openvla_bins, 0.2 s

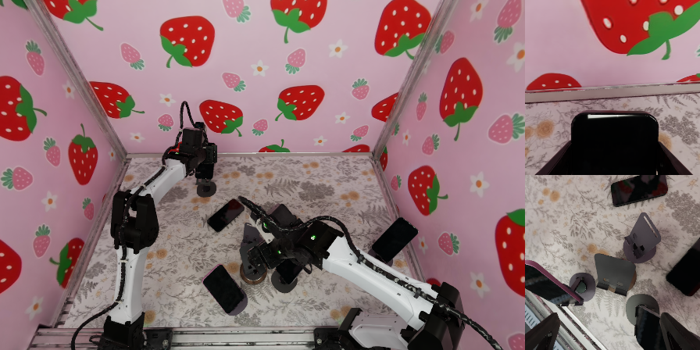R 6 211 754, -44 32 84, 75 -39 54, 95. L -225 -95 1065, 7 -23 97, 100 6 -6, 71. Camera 917, -1 -64 -77

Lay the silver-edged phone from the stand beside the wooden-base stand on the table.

108 155 108 142 116 115 255 128 128 127 128 128 128 80
